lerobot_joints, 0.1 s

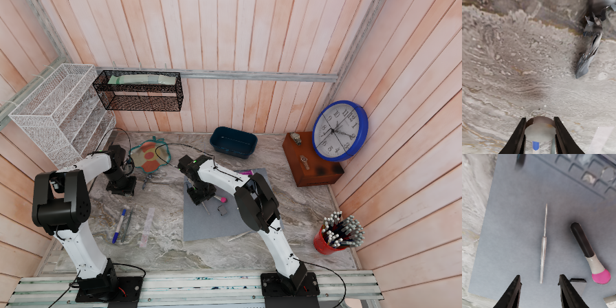R joints 46 130 108 -67 -1 14, 307 15 49, -1 2 -100, 53 -85 -2, 41. L joints 6 111 76 -55 1 7, 349 338 37, 0 -1 -100, -1 -100 1, 30. Camera -105 -59 853, 64 -5 -77, -3 -100 4
{"right_j1.pos": 45.8, "right_j2.pos": 130.1, "right_j3.pos": 108.1, "right_j4.pos": -67.2, "right_j5.pos": -1.0, "right_j6.pos": 13.7, "right_grip.pos": 45, "left_j1.pos": 6.2, "left_j2.pos": 111.1, "left_j3.pos": 76.1, "left_j4.pos": -54.8, "left_j5.pos": 1.3, "left_j6.pos": 6.9, "left_grip.pos": 32}

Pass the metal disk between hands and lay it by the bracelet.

{"right_j1.pos": 46.4, "right_j2.pos": 129.7, "right_j3.pos": 108.3, "right_j4.pos": -69.8, "right_j5.pos": 0.2, "right_j6.pos": 14.9, "right_grip.pos": 45, "left_j1.pos": 7.0, "left_j2.pos": 112.3, "left_j3.pos": 73.3, "left_j4.pos": -51.9, "left_j5.pos": 0.2, "left_j6.pos": 7.6, "left_grip.pos": 25}
